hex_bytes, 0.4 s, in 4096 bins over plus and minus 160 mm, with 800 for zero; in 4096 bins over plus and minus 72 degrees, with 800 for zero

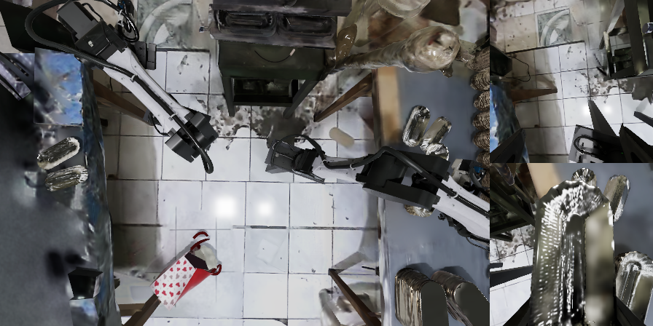R 550 688 -9, 16 83 54, 95 3 -32, 66. L -288 665 355, -4 87 49, 99 12 -12, 91. Camera 860, 3 100 6, 100 -3 0

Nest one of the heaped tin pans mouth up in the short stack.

7B18967F17DF7E3839B837AF7958238477E47B4000
